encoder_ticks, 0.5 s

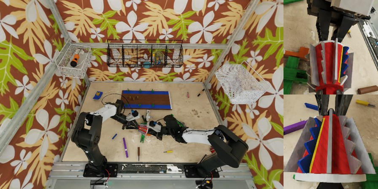R joints 41 89 31 23 -32 -21, 219 10 70, 16 85 -50, 98 -19 -1, 13. L joints -15 100 60 -54 61 77, 237 90 106, -26 -84 -48, -95 14 27, 16. Camera -109 64 874, 63 0 -78, 0 -100 1
2517,3057,2399,2304,1683,1809,13,1882,3185,2732,1437,2741,2927,16

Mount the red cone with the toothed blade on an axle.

2518,3060,2402,2302,1687,1802,0,1870,3178,2721,1467,2741,2889,0
